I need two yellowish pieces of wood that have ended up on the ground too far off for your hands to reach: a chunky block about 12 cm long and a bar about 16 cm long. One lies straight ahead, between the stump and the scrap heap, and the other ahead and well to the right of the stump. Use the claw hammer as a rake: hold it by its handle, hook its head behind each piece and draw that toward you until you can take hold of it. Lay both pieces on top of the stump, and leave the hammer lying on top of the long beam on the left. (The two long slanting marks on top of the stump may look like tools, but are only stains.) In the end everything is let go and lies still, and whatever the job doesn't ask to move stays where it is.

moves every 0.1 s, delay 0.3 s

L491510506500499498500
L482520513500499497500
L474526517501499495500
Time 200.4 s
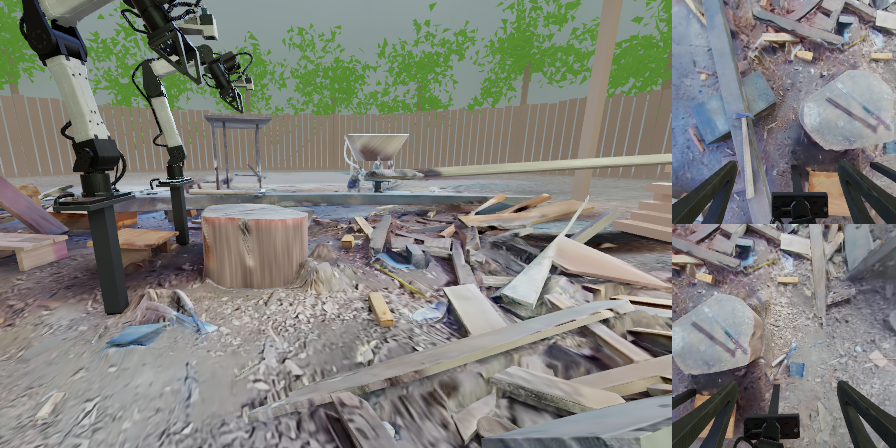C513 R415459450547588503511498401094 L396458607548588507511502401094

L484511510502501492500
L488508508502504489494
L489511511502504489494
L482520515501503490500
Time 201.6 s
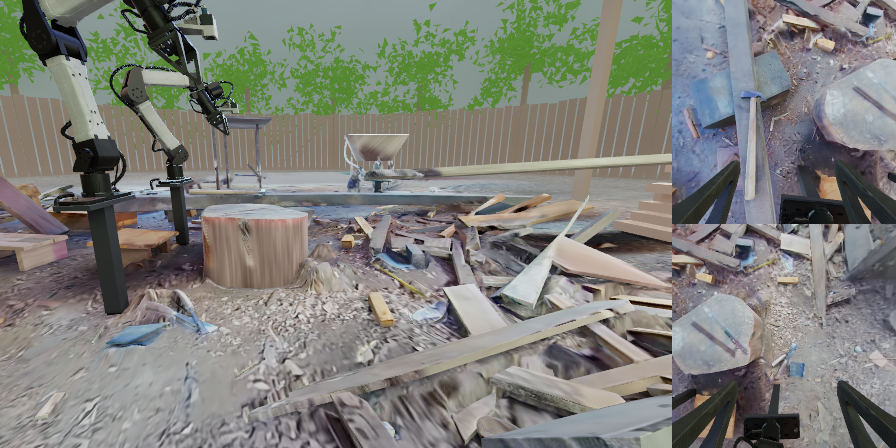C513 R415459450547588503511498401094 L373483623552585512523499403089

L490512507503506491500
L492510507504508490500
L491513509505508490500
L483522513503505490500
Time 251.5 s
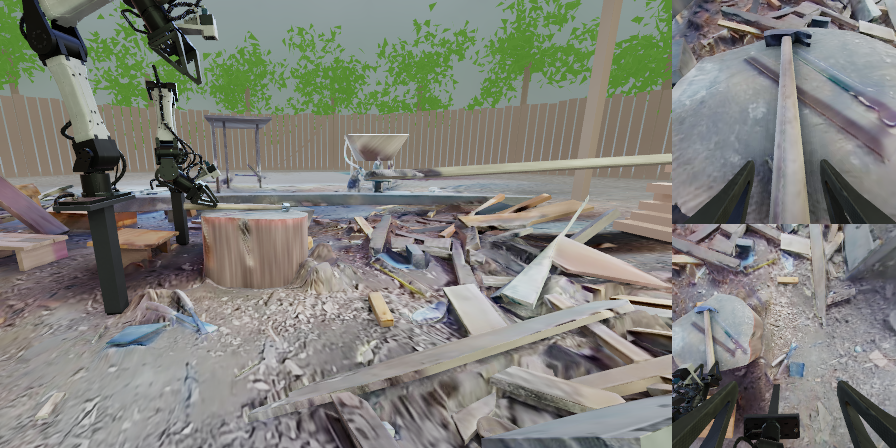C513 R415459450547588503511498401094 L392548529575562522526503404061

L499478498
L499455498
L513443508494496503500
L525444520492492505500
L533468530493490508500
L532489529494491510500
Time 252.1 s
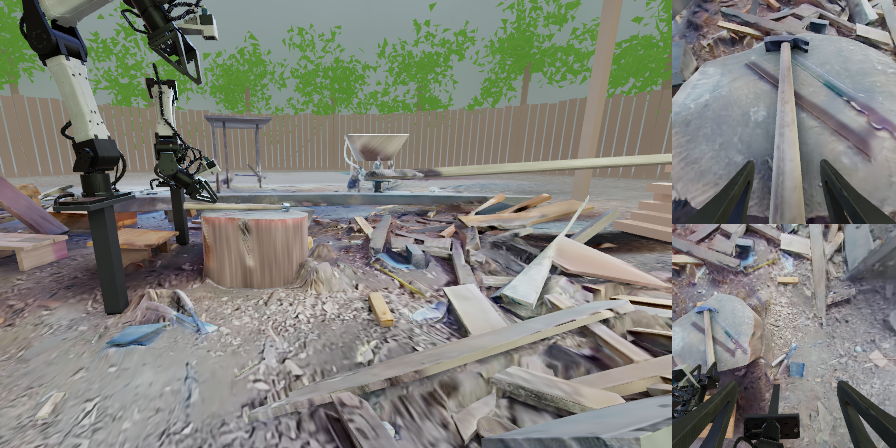C513 R415459450547588503511498401094 L393539529576562520527498404061

L530500522493493510500
L521499509493497508500
L525496506490497506505
L530495505488497505505
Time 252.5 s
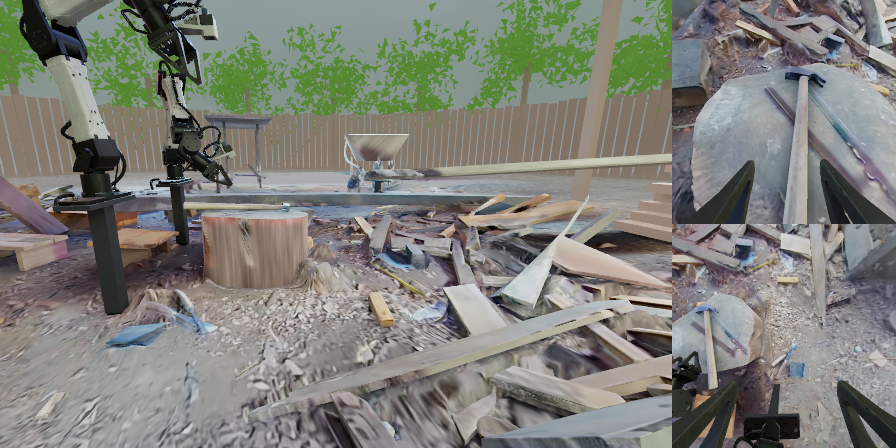C513 R415459450547588503511498401094 L404532542568568527542494410061

L536494509487495505500
L532493504488496502500
L533494501488497502500
L534497503487496503500
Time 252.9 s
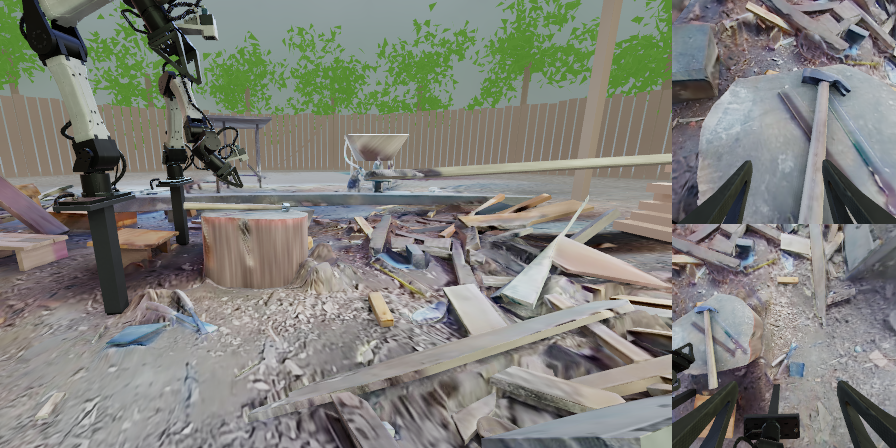C513 R415459450547588503511498401094 L411534550560575529551492414065

L540498507486495504500
L532500506489496503500
L530503506489496504500
L530504507489496506500
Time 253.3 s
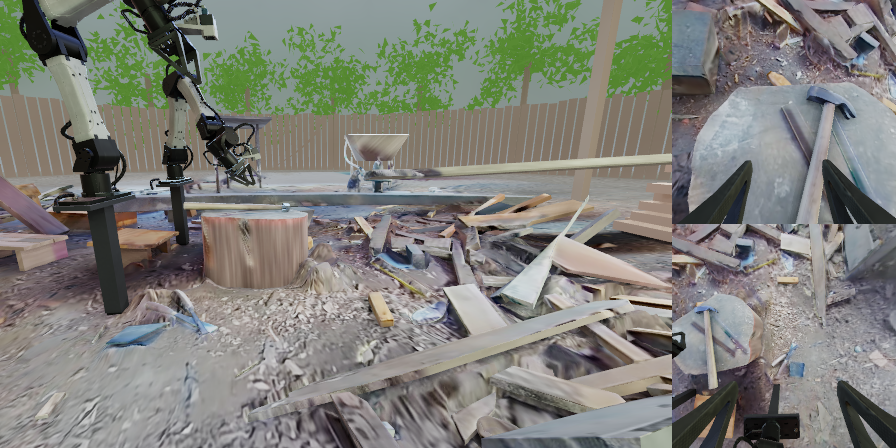C513 R415459450547588503511498401094 L421533556556578526558485420065

L537503511488495506500
L529502510490496505500
L526504510490496506506
L526506510489496508506
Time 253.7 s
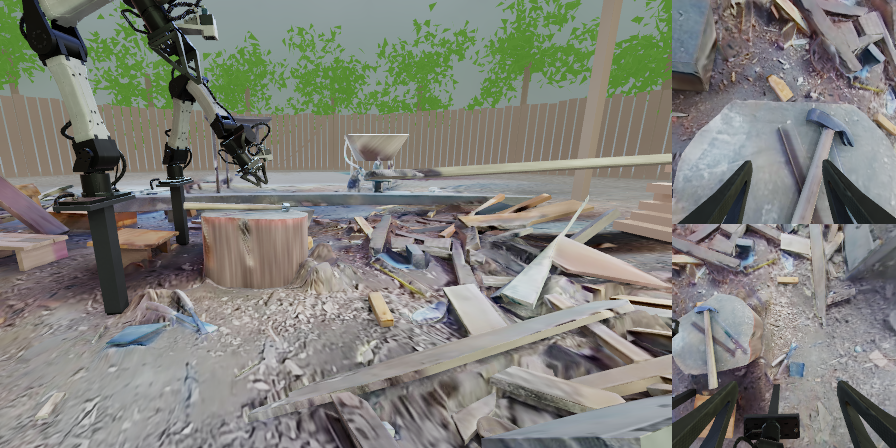C513 R415459450547588503511498401094 L431533562552582523566479428065

L533506513488495508500
L526505511490496507500
L523506511490495507500
L524507510489495508500
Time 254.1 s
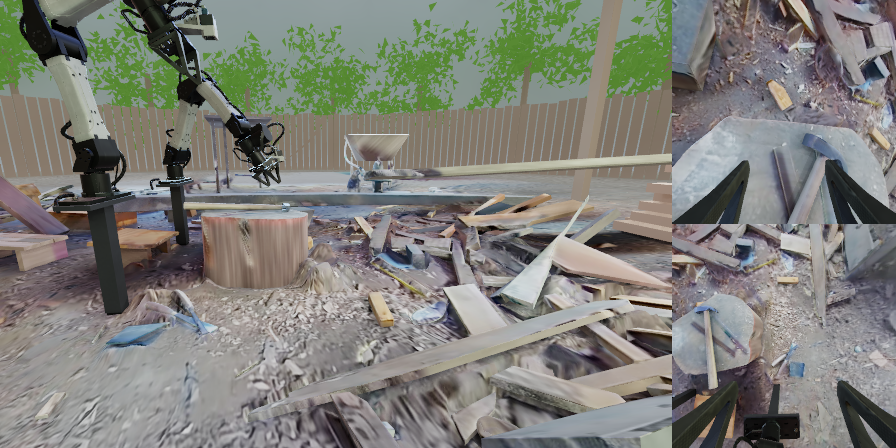C513 R415459450547588503511498401094 L440534568547586520572476435071

L530508513487493508500
L523506510489494507500
L521510512488493507500
L521515510487492508500
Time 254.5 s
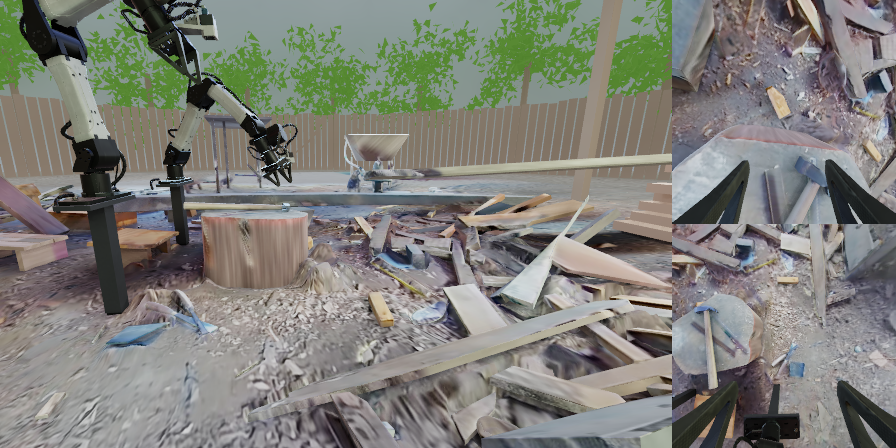C513 R415459450547588503511498401094 L450534575542589517578474443071

L528520512485491509500
L519517507487493508500
L514524507488492508500
L510530504487492509500
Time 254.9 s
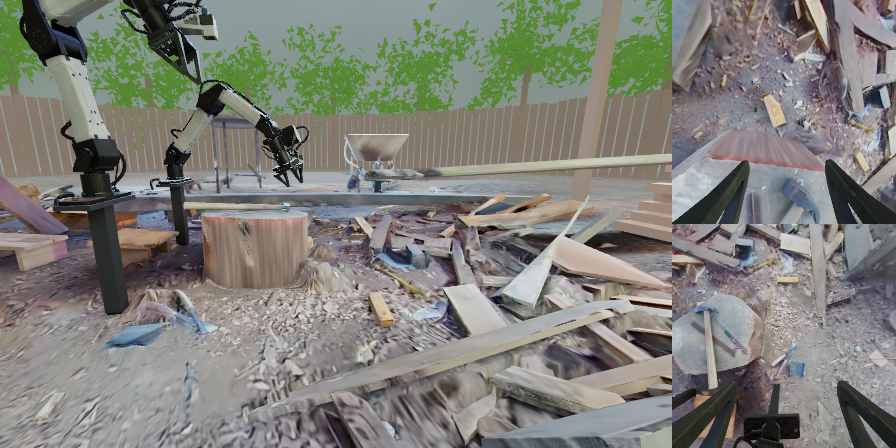C513 R415459450547588503511498401094 L459537582538592513583473452071

L516538504486491508500
L510532499488494507500
L502535498489494507505
L500537495490494506505
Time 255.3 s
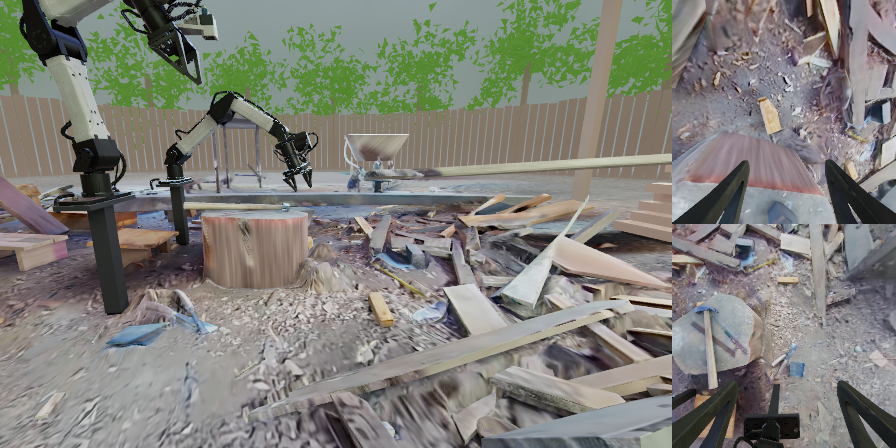C513 R415459450547588503511498401094 L466544587533594508588472462071

L504543492490494504500
L503536492491495504500
L501537492491495503500
L503536491492495501500
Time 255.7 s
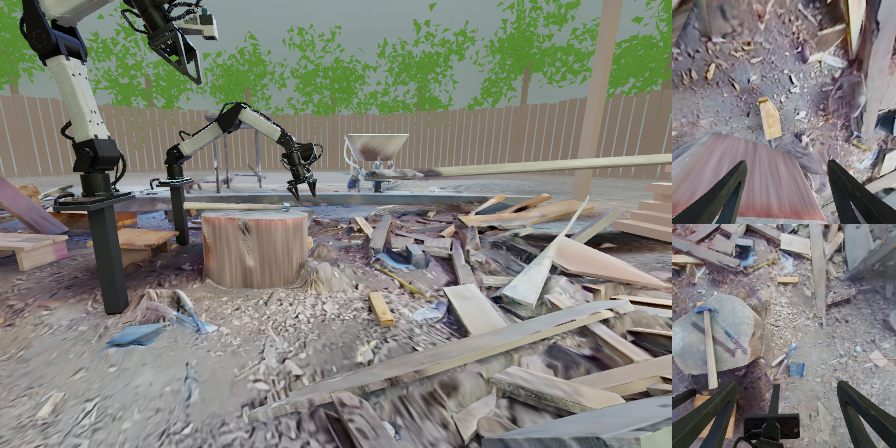C513 R415459450547588503511498401094 L467555589527596505592476469075

L505538491492495500500
L507534491492496498500
L509530491493496498500
L510524491493496497500
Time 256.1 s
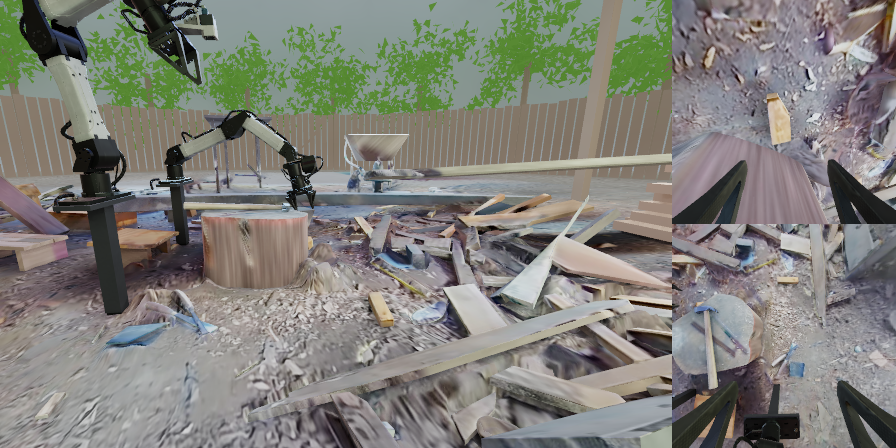C513 R415459450547588503511498401094 L464567588521598502594480474075

L511523492493496497500
L509522492493497497500
L509519492494497498500
L509515493494498498500
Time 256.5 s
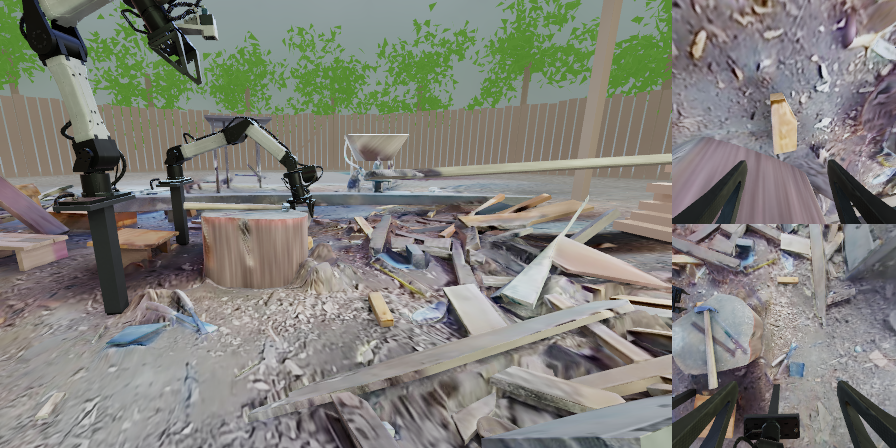C513 R415459450547588503511498401094 L464576588520598501595481477075

L509512493494498497500
L507511493495498498500
L507513493495498498500
L505516493495498499500
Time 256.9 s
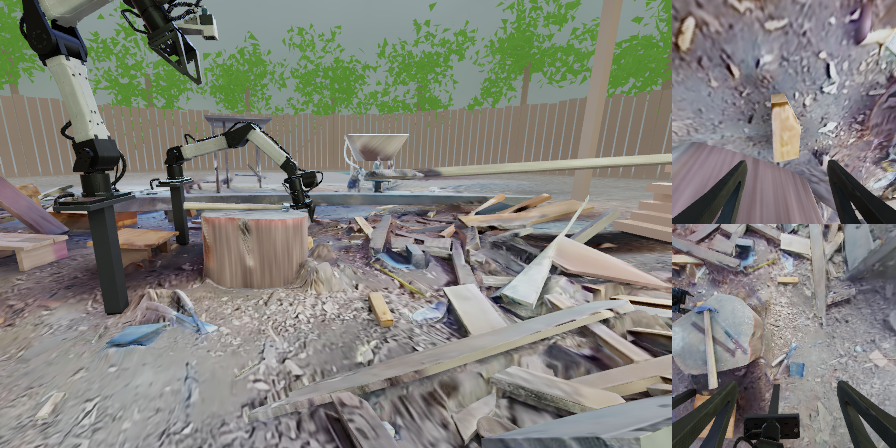C513 R415459450547588503511498401094 L464580587520598499596480478075

L505514493495498499500
L506509493495498498500
L508504493495499498500
L508503493495499497500
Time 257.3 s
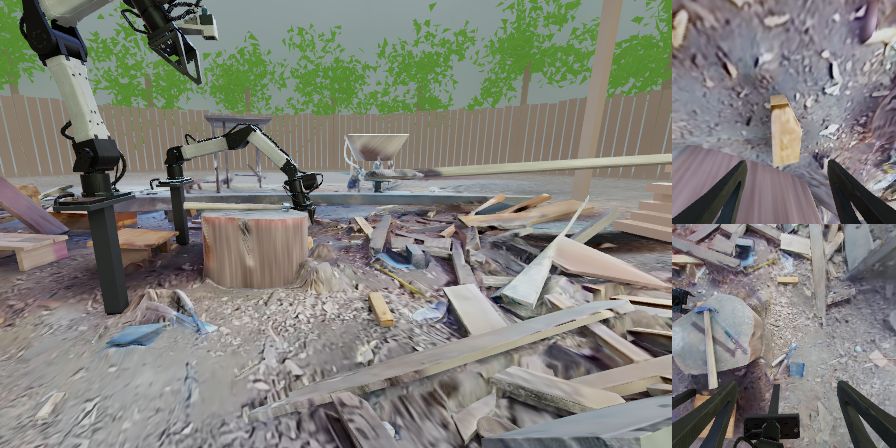C513 R415459450547588503511498401094 L464583587520598499596481479075

L507503494495499498500
L506504494495499498500
L505504495496499499500
L502503496
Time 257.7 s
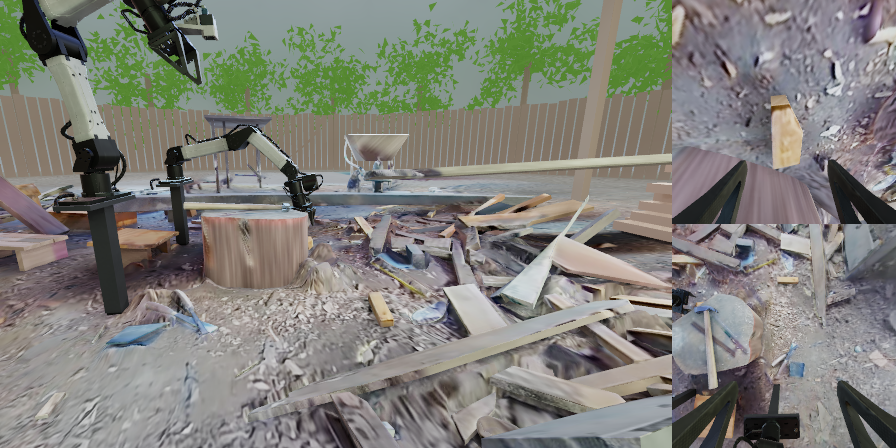C513 R415459450547588503511498401094 L464583587521598498596479480075

L501502498
hold
hold
hold
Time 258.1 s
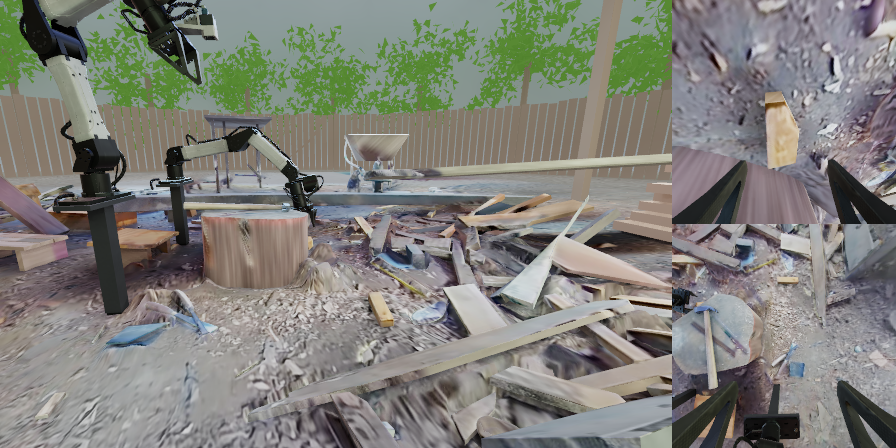C513 R415459450547588503511498401094 L465584585521598495596478482075

hold
L500512496500500499500
L500523492500500498500
L501530492
L502532494
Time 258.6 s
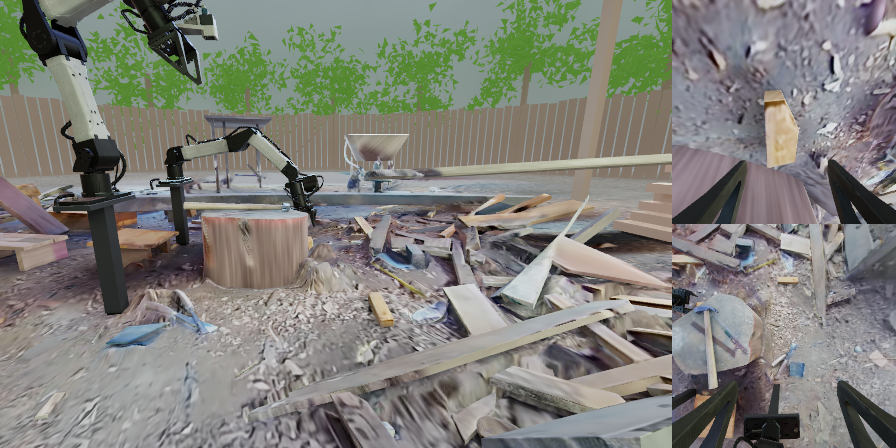C513 R415459450547588503511498401094 L466585585522597495596478482075

L505525496
L507518495
L507512495
L506510495
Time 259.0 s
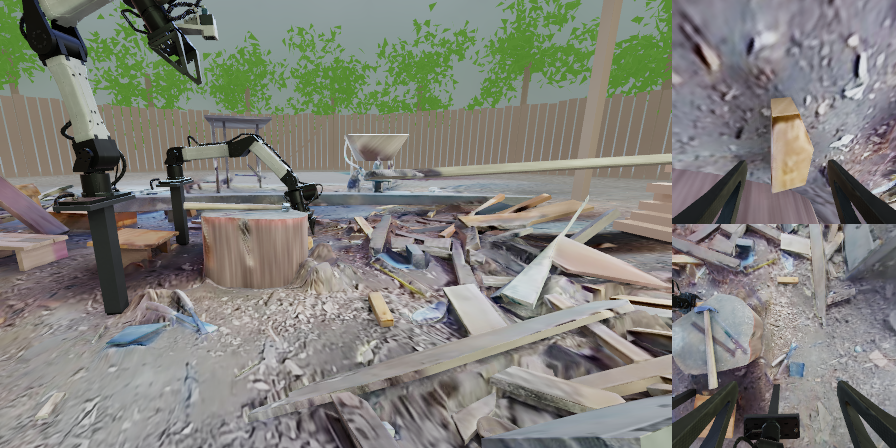C513 R415459450547588503511498401094 L465596585522597495596478483075

L503507495501501499489
L500506495501501500489
L499503495501501501460
L500501495501501500460
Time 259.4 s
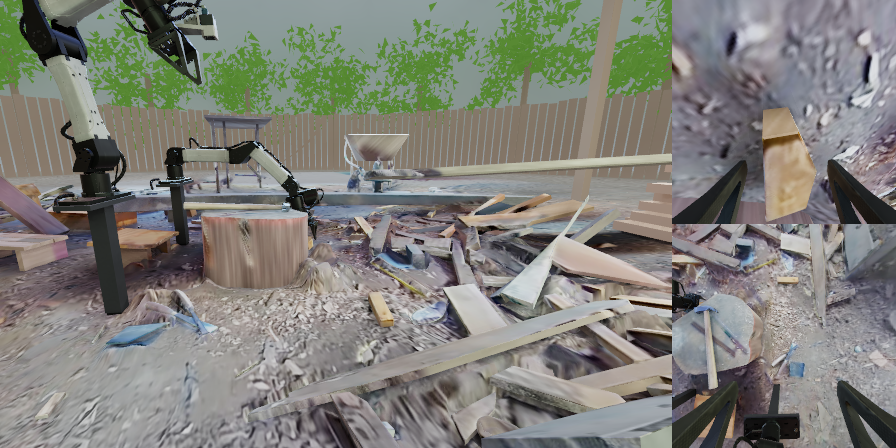C513 R415459450547588503511498401094 L467600585524597495596475483071

L498500495500501501460
L496500495500501502460
L496500495501501502460
L496500495501501502460
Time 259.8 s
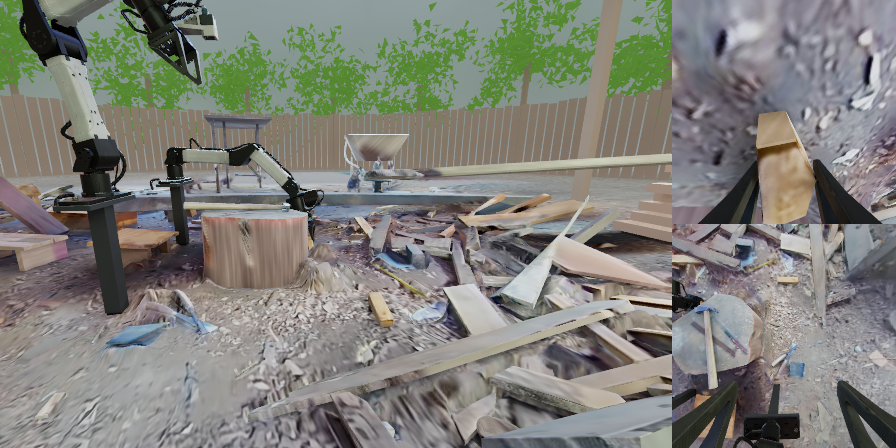C513 R415459450547588503511498401094 L468601585525597495595475484048

L496476495
L496452495
L495430496
L504408497
